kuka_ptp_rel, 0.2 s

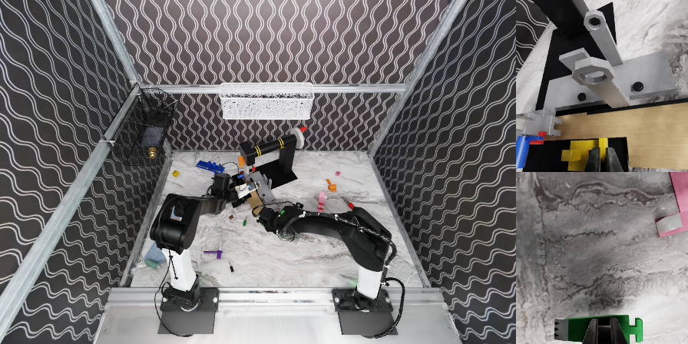R joints 56 109 71 -52 26 87, 246 -70 46, 35 -26 -90, -52 -86 4, 9. L joints -15 107 52 17 26 50, 428 118 68, 57 -59 -57, -82 -38 -42, 6. Camera -125 62 900, 63 0 -78, 0 -100 0

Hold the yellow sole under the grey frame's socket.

R: PTP_REL {A1 1.36, A2 4.67, A3 4.85, A4 -1.82, A5 0.26, A6 3.72}
R: GRIP(0.0)
L: PTP_REL {A1 1.01, A2 4.02, A3 3.13, A4 0.49, A5 0.91, A6 0.90}
L: GRIP(0.0)
